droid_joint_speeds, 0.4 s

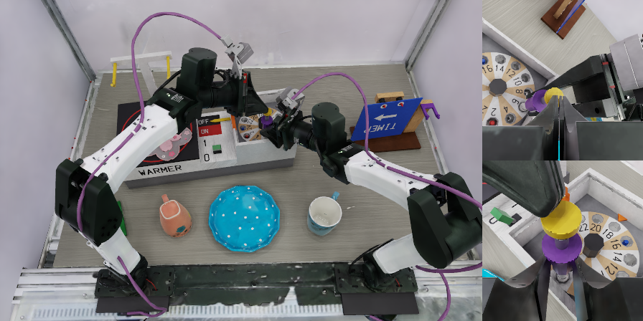R joints 28 82 45 22 -22 -5, 349 -45 190, 60 77 -22, 78 -62 0, 20. L joints -33 96 87 -17 32 -17, 350 -30 282, 37 -85 -36, -71 -51 48, 0. Camera -193 7 938, 51 2 -86, -1 -100 -3

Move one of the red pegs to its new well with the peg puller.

[0.00, -0.01, 0.01, -0.01, -0.01, 0.00, 1.00, 0.00, -0.01, -0.12, 0.12, 0.00, 0.00, 1.00]
